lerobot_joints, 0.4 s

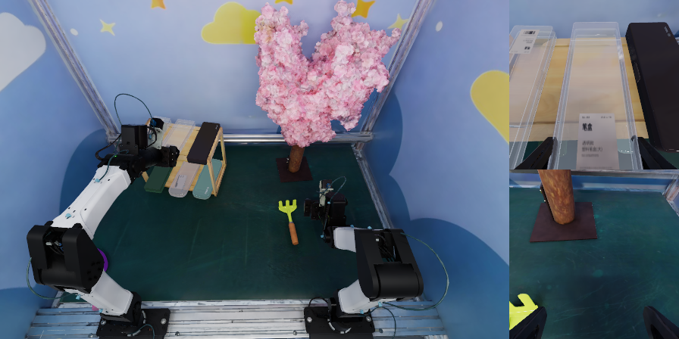R joints 1 87 26 29 3 -1, 380 -307 75, 84 -5 -54, -2 -100 5, 92. L joints -5 94 83 -27 5 3, 472 244 256, 78 -16 -61, -20 -98 1, 72. Camera -127 -46 885, 63 -1 -77, -1 -100 1
{"right_j1.pos": 0.6, "right_j2.pos": 87.4, "right_j3.pos": 26.1, "right_j4.pos": 28.8, "right_j5.pos": 3.1, "right_j6.pos": -1.5, "right_grip.pos": 100, "left_j1.pos": -5.3, "left_j2.pos": 93.9, "left_j3.pos": 82.9, "left_j4.pos": -27.4, "left_j5.pos": 5.0, "left_j6.pos": 3.2, "left_grip.pos": 78}

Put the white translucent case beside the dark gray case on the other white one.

{"right_j1.pos": 0.6, "right_j2.pos": 87.4, "right_j3.pos": 26.1, "right_j4.pos": 28.8, "right_j5.pos": 3.1, "right_j6.pos": -1.5, "right_grip.pos": 100, "left_j1.pos": 7.5, "left_j2.pos": 94.7, "left_j3.pos": 98.0, "left_j4.pos": -41.7, "left_j5.pos": 14.4, "left_j6.pos": 10.8, "left_grip.pos": 34}
